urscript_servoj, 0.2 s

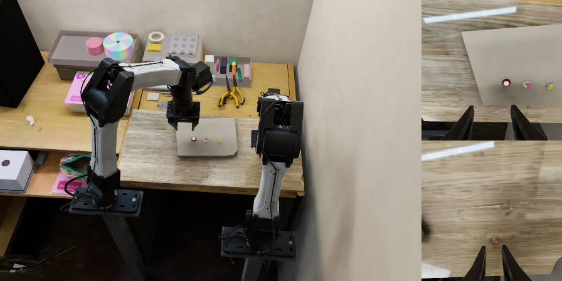R joints -4 103 61 -49 0 -4, 297 -192 29, 0 -1 -100, 20 -98 0, 23. L joints -40 106 78 -63 0 -43, 293 80 84, -1 0 -100, 25 -97 -1, 50. Camera -445 -221 1056, 58 17 -80, 28 -96 0
servoj([-0.0627, 1.7962, 1.0654, -0.8476, 0.0066, -0.0619]) # right
rq_move(193) # right
servoj([-0.7037, 1.8429, 1.3576, -1.1021, 0.0066, -0.7447]) # left
rq_move(120) # left

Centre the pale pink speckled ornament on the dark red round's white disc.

servoj([-0.0666, 1.8136, 1.0374, -0.8005, 0.0119, -0.0640]) # right
rq_move(190) # right
servoj([-0.5187, 1.6415, 1.2452, -1.1855, 0.0004, -0.5169]) # left
rq_move(119) # left
